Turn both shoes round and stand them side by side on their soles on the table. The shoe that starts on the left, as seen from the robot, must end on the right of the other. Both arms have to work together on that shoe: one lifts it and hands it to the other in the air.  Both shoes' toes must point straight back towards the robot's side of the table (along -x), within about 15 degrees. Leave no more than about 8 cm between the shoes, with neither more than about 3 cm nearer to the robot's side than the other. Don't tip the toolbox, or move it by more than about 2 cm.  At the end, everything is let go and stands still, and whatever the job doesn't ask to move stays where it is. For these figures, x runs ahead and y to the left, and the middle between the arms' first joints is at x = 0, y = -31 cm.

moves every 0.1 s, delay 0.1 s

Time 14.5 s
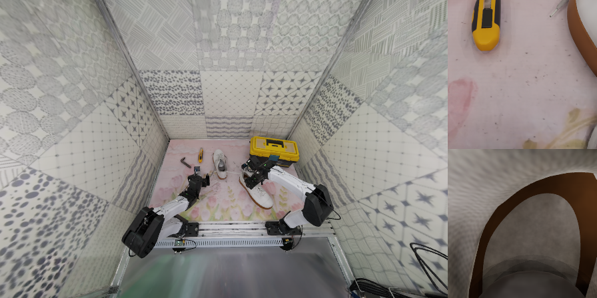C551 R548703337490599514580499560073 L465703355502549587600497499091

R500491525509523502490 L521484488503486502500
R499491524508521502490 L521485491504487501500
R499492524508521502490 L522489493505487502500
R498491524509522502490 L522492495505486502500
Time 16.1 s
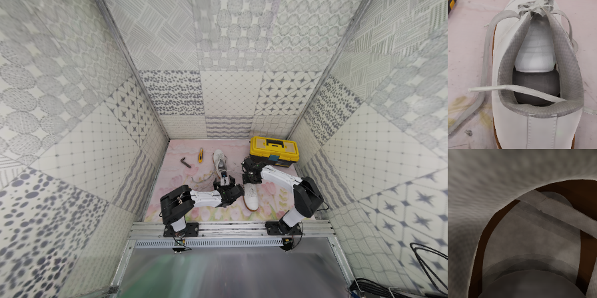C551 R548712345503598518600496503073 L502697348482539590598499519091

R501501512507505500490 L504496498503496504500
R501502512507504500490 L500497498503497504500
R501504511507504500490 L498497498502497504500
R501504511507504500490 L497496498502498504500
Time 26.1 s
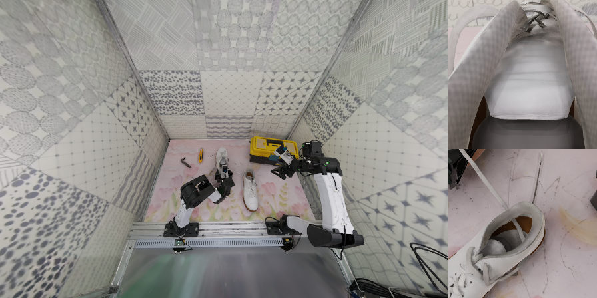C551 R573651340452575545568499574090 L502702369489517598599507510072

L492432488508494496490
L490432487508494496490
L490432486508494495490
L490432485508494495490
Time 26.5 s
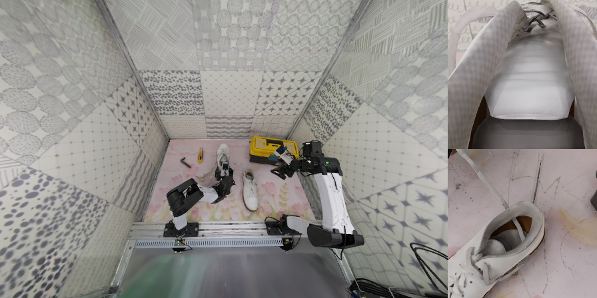C551 R573651340452575545568499574090 L503688365492516598600507506072

L490431484508494495490
L491429484509495494490
L491425485509495493490
L492420485510495492490
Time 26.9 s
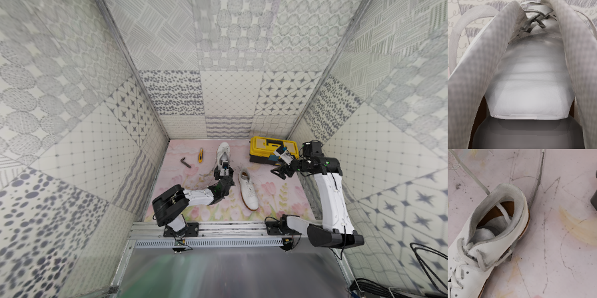C551 R573651340452575545568499574090 L502678360497516599599511502072

L492416485510495490490
L492428490510494489490
L491430489510493490490
L490430488509493491490
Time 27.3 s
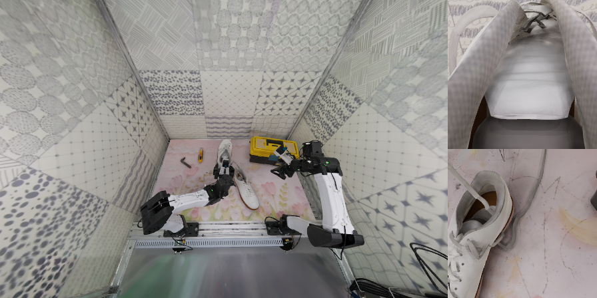C551 R573651340452575545568499574090 L503665356501515599599511497072

L490421485509495490490
L487425488510493487490
L484420488511493486490
L485424486509494488490
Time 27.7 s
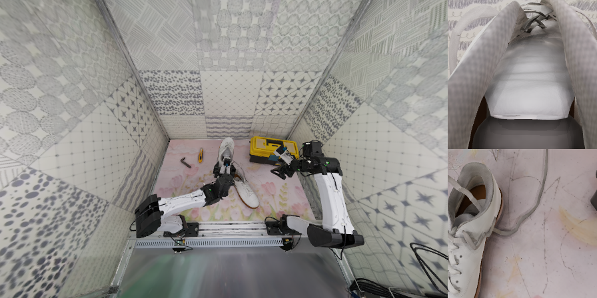C551 R573651340452575545568499574090 L505655353506515599599511493072

L487426482507497491490
L486432484507497491490
L484438484506500491490
L485446483505504492490
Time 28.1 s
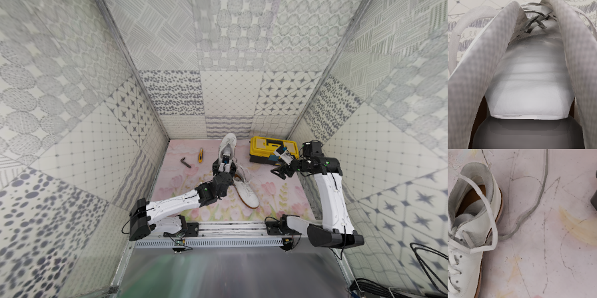C551 R573651340452575545568499574090 L505642348511513599599508488072

L489458482503511493490
L491464482502515492490
L493471484501518492490
L494477486501520492490
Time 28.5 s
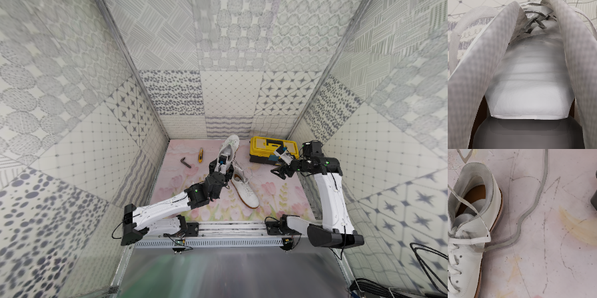C551 R573651340452575545568499574090 L504638343527517595596508472072

L495483488500520493490
L497486487501522493490
L501483486502523493490
L502478485503524492490
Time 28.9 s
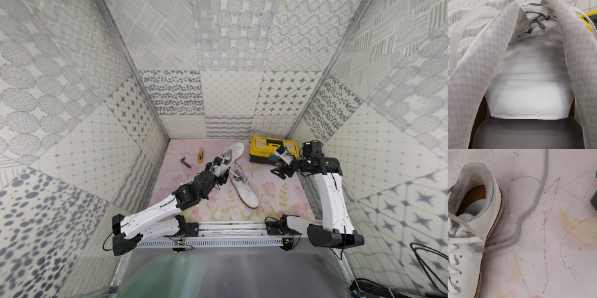C551 R573651340452575545568499574090 L502643339548526584586505449072

L504473485505525492490
L504470485508526491490
R495499498500498500500 L505471485510526490490
R490498496500495501500 L507472483512528489490
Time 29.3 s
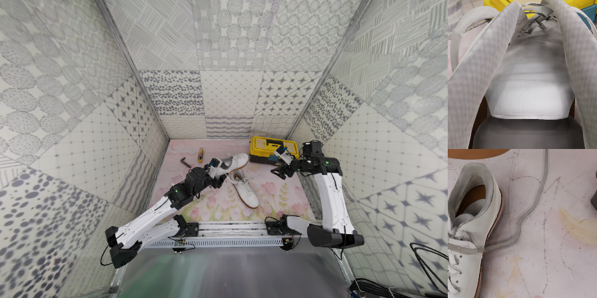C551 R573651340452575545568499574090 L501650335566535567572498430072

R482495493501491502500 L508473482514529488490
R476493491502487503500 L509473482516530487490
R467489488504483504500 L510472482519530486490
R462486486505480505500 L511470483521531484490
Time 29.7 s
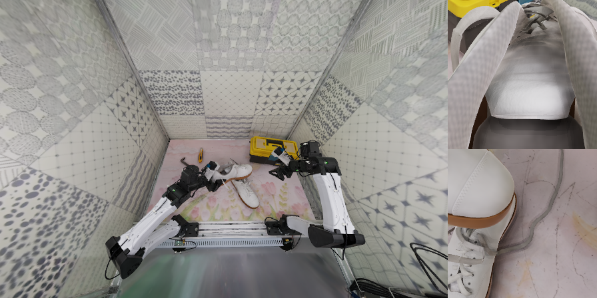C551 R569651338447574541562501578090 L500658330581538545553487416072

R458483484505478506500 L511468486523531482490
R457481484505477507500 L511470489524531481490
R457482483505477507500 L510472492524529482490
R457482483504476507500 L509475492524527483490
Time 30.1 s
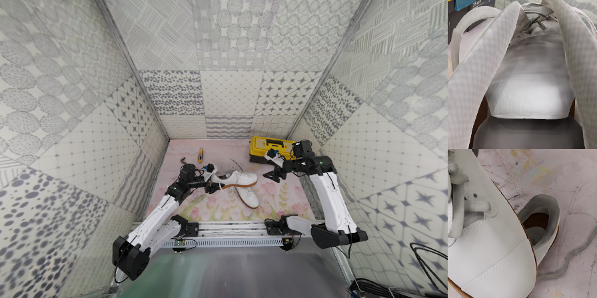C551 R556648333435570530543501590090 L501661326593528523528481406072

R470486488504483505500 L507471494523520486490
R473486490504485505500 L506471495523516487490
R475487489503486505500 L505473496521512489490
R472486489504485506500 L504477499519510490490
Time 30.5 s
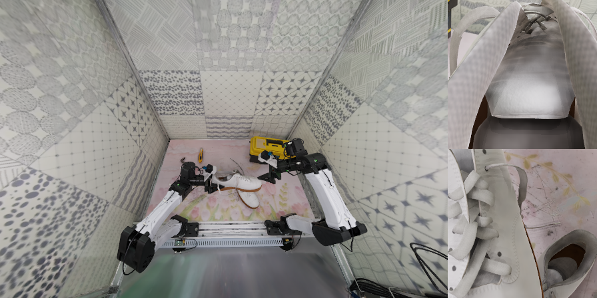C551 R547645329428567518526502596090 L503661324598517506509483402072

R475487491503487505500 L503481501517507493490
R479489493503489505500 L502481502516504494490
R482488495504490504500 L502481503516502495490
R485489496504492504500 L502481503515501495490
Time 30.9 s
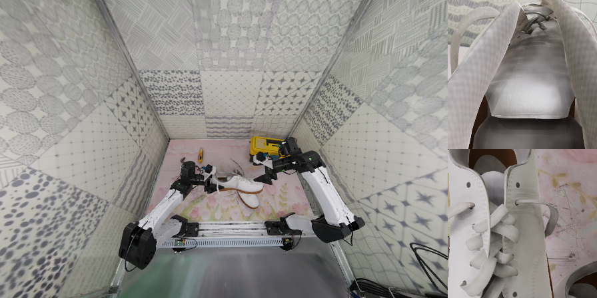C551 R541643325424564509515503599090 L503660324599513501503485401072

R488490497504493504500 L502482504515501496490
R489491497504494504500 L502483504514500496490
R488490497504494503500 L502484504514500496490
R486490497504493503500 L502484504514500496490
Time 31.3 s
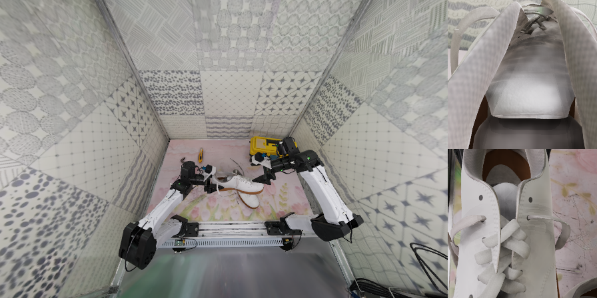C551 R538642324422563505510503599090 L503660323599512500502487401072

R487490498503493503500 L502484504513500496490
R491492499503495503500 L502484504513500496490
R494493499503497503500 L502484504513500496490
R495494498503497502500 L502484504513500497490
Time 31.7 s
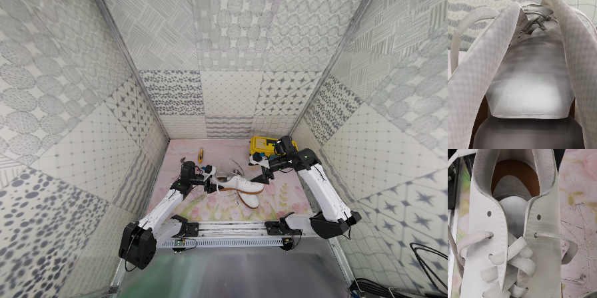C551 R536641324421562503506503600090 L503660323599512500501487401072

R496494498503497502500 L502484504513500497490
R496494498503497502500 L502484504513500497490
R496494499503498502500 L502484505512500497490
R496494499503498502500 L502484505512500497490
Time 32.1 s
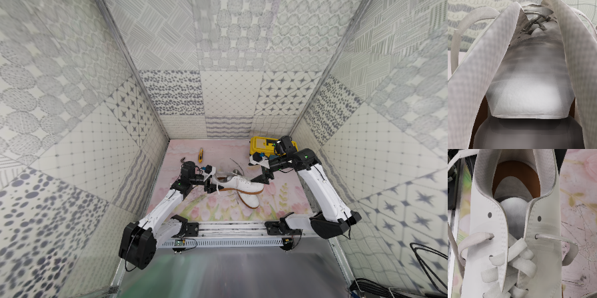C551 R536641324421561502505503600090 L503660323599512500501488401072

R496494499503498502500 L502484504512500497490
R496494499503498502500 L502484505512500497490
R496494499503498502500 L502484505512500497490
R496494499503498502500 L502484505512500497490
R497494499503498502500 L502484505512499497490
R498495499 L502484505512499497490
R499496500 L502484505512499497490
R499497500 L502484505511499497490
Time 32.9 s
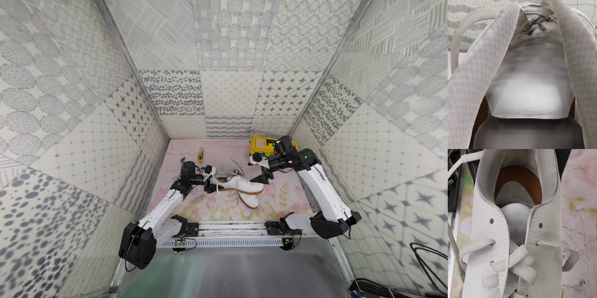C551 R535641324420561502504501600090 L503660323599512500501489401072

R499497500 L502484505511499497490
R499497499 L502485505511499497490
R500497499 L502485505511499497490
R500498500 L502485505511499497490
R500498500 L502485504511499497490
R500498500 L502485504510499497490
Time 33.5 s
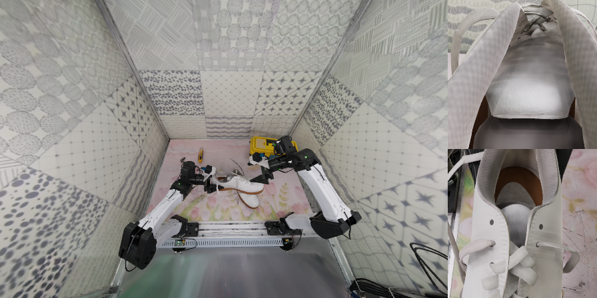C551 R535640323420560502503501600090 L503659323599511500501490401071

R500498500 L502485504510499497490
R500498500 L502486504510499497490
R500498500 L502486504510499497490
R500498500 L502486504510499497490
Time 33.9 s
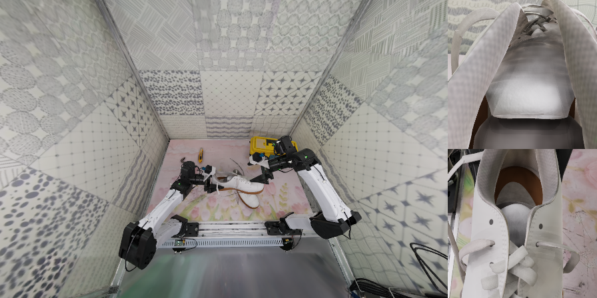C551 R535640324420560502503501600090 L503659323599511500501490400071

R500498500 L502487504509499498490
R500498499 L502487504509499498490
L502487504509499498490
L502487504509499498490
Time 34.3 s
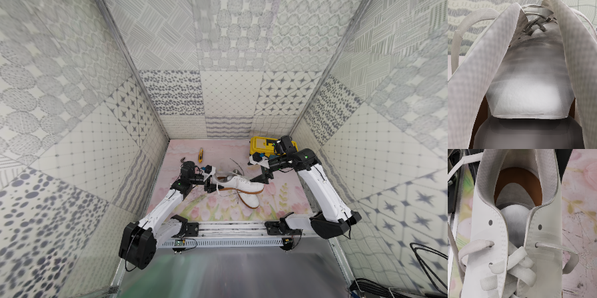C551 R535640324420560502503500600090 L503659323599511500501491400071

L502487504509499498490
R497502499499501497500 L502487504509499498490
R493504499499501495500 L501487504508499498490
R487509500498503489500 L501488505507499498490
R484517504496506484500 L501490504506499498490
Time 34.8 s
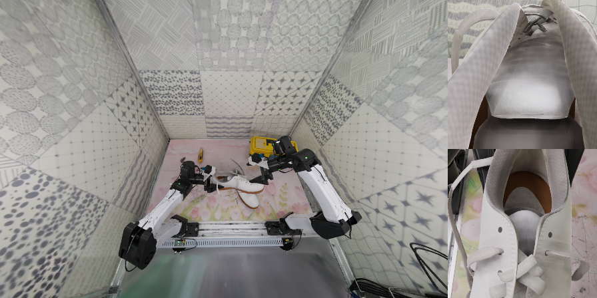C551 R533639322420561501501499600090 L503658324599510500501494400071

R482525507495508482500 L501494503504499499490
R483532509494509481500 L501495503503499499490
R486533511496510484500 L500496503
R489529512498509488500 L500496503
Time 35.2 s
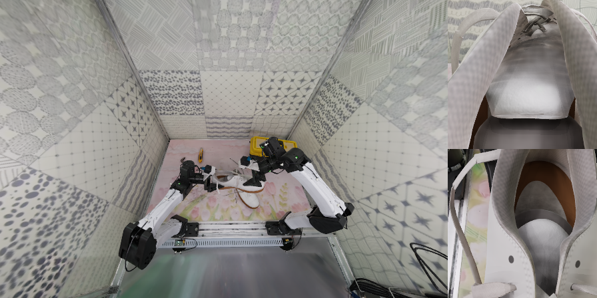C551 R526644320429571498500502600090 L503657324600510500501496400071

R493524512499508492500 L500496502
R494524511499507494500 L501496502
R494524510499506495500 L501496502
R495522509499505495500 L501496502
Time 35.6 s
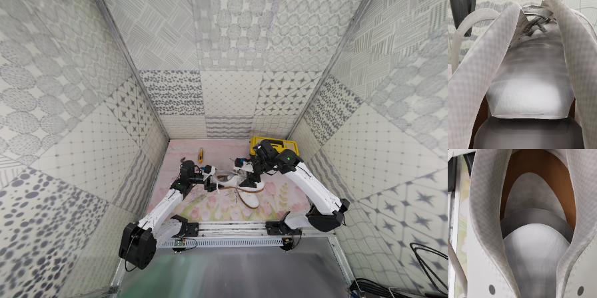C551 R523649321433574500504503600090 L503657324600509500501497400071

R496519508500504496500 L500496502
R497515508500504497500 L500496503
R497516507500503497500 L500497503
R497516506500503497500 L501497502
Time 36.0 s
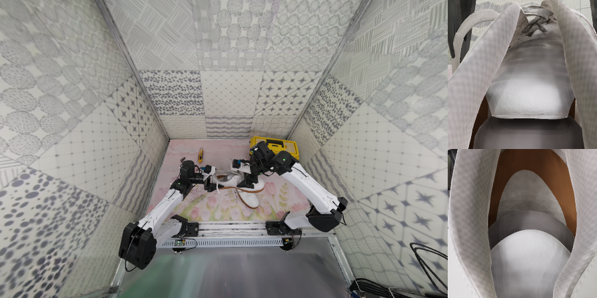C551 R521652321434575501505503600090 L503656324600509501501497400071

R497516505500503497500 L501497502
R499514505500503497500 L500497502
R501511505500504497500 L500497502
R502509505500504497500 L500497502
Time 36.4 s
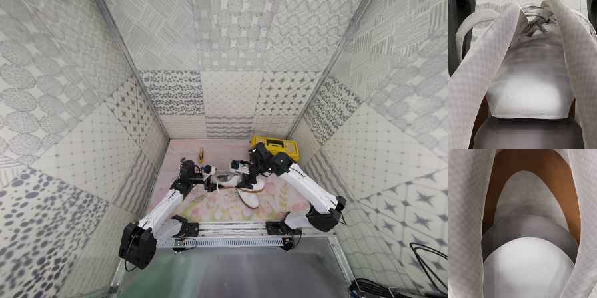C551 R519654321434575501505503600090 L503656324600509501501497400071

R502509505500503497500 L501497502
R503509504499503496500 L500497502
R503509504499503496500 L500497502
R503509504499503496500 L500497502
R503509504499503496500 L500497502
R503509504499503496500 L500497502
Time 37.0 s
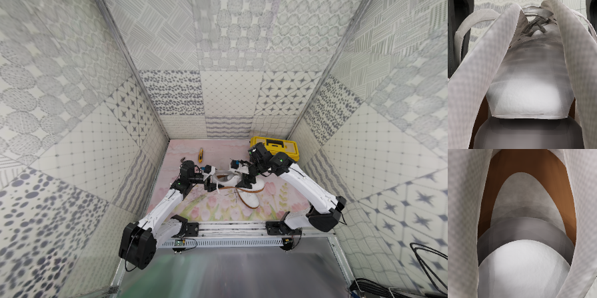C551 R519654322434575501505503600090 L503656324600509501501497400071

R503508503499503497500 L500497502
R502508502499502497500 L501497502
R501507501 L501497502
R501506501 L500498502
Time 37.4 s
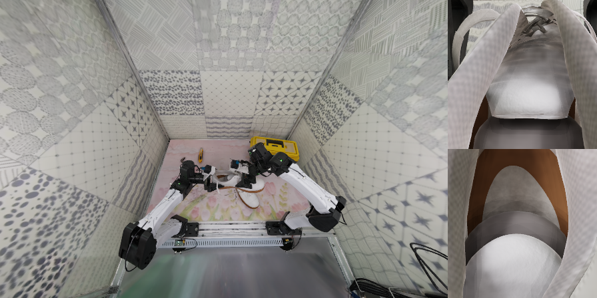C551 R520655323435576503507503600090 L503656324600509501501498400071

R501505500 L500499502
R500505500 L500499502
R500505500
R500505500 L500499502
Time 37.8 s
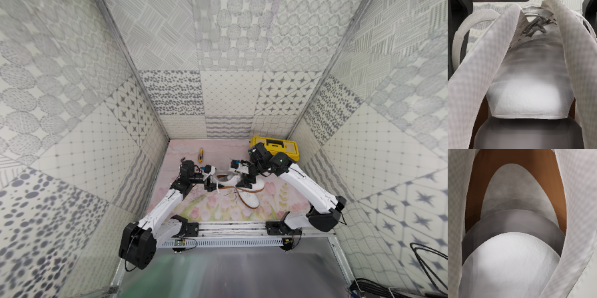C551 R520655323435576503508502600090 L503656324600509501501498400071

R500505500
R500505500
R500505500
R501504499
R501503499
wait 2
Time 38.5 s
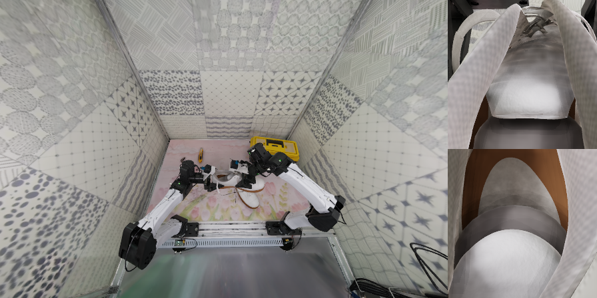C551 R520656323436577503508503600090 L503656324600509501501499400071

R500501499500500500460
R500500499500500500460
R500500501500500500460
R500499500500500500460
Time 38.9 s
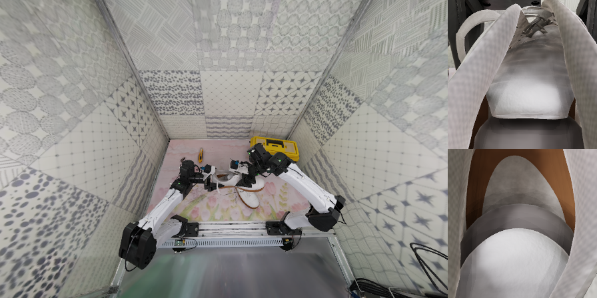C551 R520656323436577502508504600076 L503656325600509501502499400071

R500499500500500500460
R500499500500500500460
hold
hold
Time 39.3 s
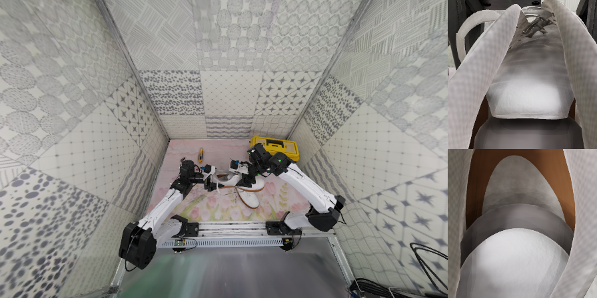C551 R520656323436577502508504600076 L503656325600509501502499400071

hold
hold
hold
hold
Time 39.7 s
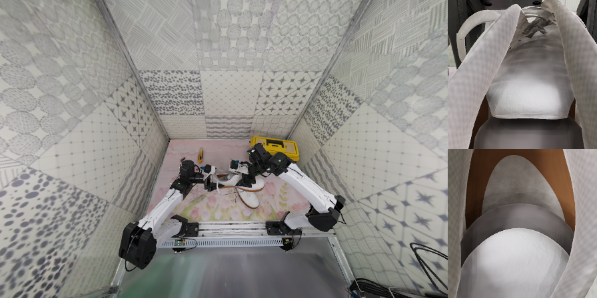C551 R520656323436577502508504600075 L503656325600509502502499400071

hold
hold
hold
hold
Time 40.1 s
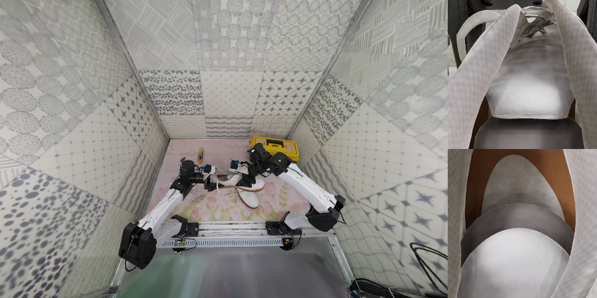C551 R520656323437577502508504600075 L503656325600509502502498400071

hold
hold
hold
hold
hold
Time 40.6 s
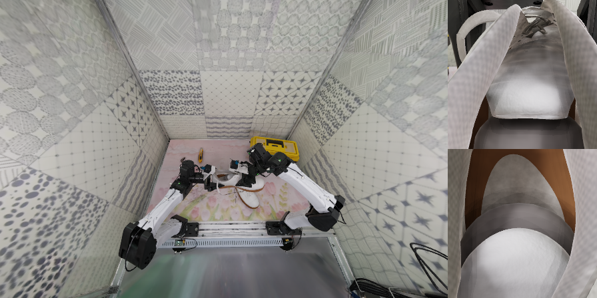C551 R520656323437577502508504600075 L503656325600509502502498400071

hold
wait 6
L500500499500500500520
L500500499500500500520
L500500499500500500518
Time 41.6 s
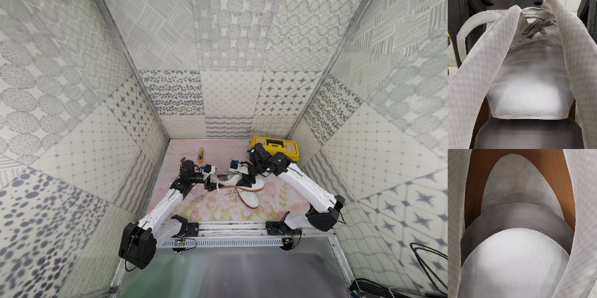C551 R520657322438578502509505600075 L503655325600508501501500400081

R498496502502500503490 L500508500497499502500
R497494504503500504490 L500514501494499503500
R496494504503500504490 L500515501494498503500
R497494504503500504490 L500515501493498503500
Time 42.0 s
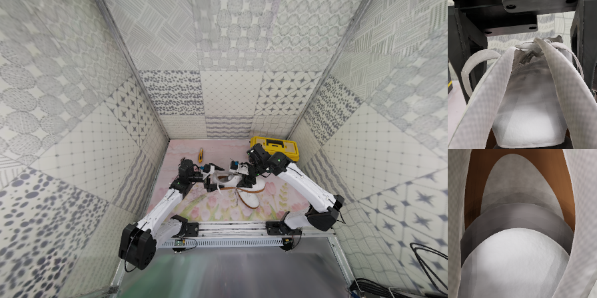C551 R521658322439579500509506599074 L503652324600506500500505400090

R496494503503500504490 L500515502493498503500
R496494504503500504490 L493514502493497504500
R497494503503500504490 L486514502493496505500
R497494504503500504490 L474513502493494507500
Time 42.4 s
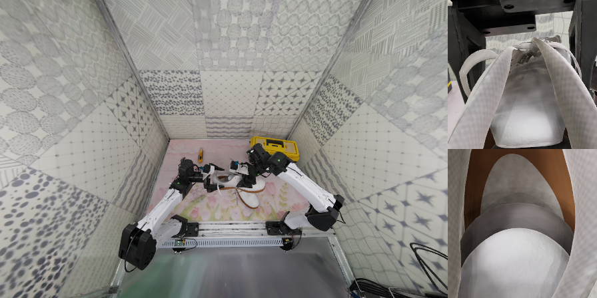C551 R521658322439579500509506599074 L503652324600506501500505400090

R497494504503500504490 L465512502493492509500
R504495506504503504490 L461513500491489511500
R511497507504506504490 L461516497488488512500
R523499510504511503490 L465520495485485512500
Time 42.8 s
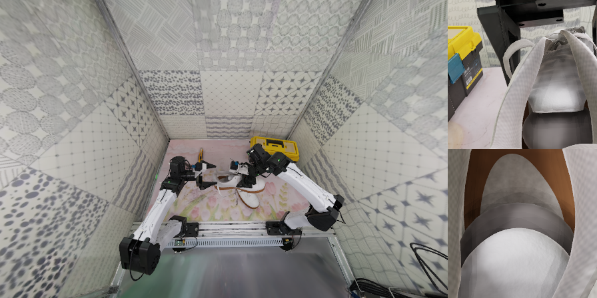C551 R521659322439579500509507599074 L491648328598511513512510401090

R533497514506516504490 L469520495484483512500
R539496517507520504490 L475521495484483511500
R540499518507522504490 L478519498484483511500
R532500516507519504490 L482520500484485509500
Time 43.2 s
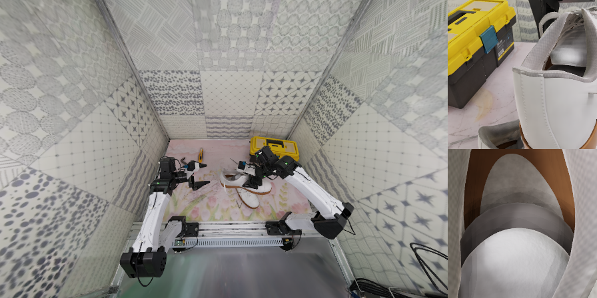C551 R532662324441580509523506597074 L482646328594520528527510404090

R531504518506519504490 L485521501485487508500
R532506519507520503490 L487521501485488507500
R528504519507519503490 L489519500486490506500
R530504519507520503490 L492518500488493505500
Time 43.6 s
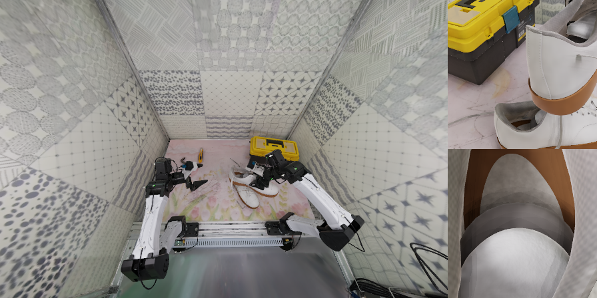C551 R543666327445581520541505591074 L478646329589526537537508407090

R531504520508520503490 L494519499488495503500
R529504519508519503490 L496520499489496503500
R531505520508520502490 L496519499489496502500
R533505521508520502490 L497519499489496502500
